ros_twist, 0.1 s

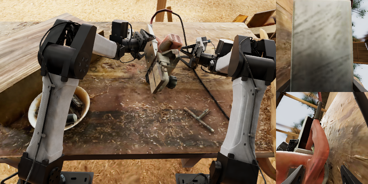R 560 -211 62, 44 89 -7, 28 -21 -94, 67. L 575 -57 98, 55 -78 -30, 4 -33 94, 79. Camera -77 1 542, 63 -1 -77, 1 -100 2

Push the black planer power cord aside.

right_twist: {linear: {x: 0.000, y: -0.004, z: -0.001}, angular: {x: 0.00, y: 0.00, z: 0.00}}
right_gripper: {position: 0.068}
left_twist: {linear: {x: 0.007, y: 0.006, z: 0.000}, angular: {x: 0.00, y: 0.00, z: 0.00}}
left_gripper: {position: 0.038}
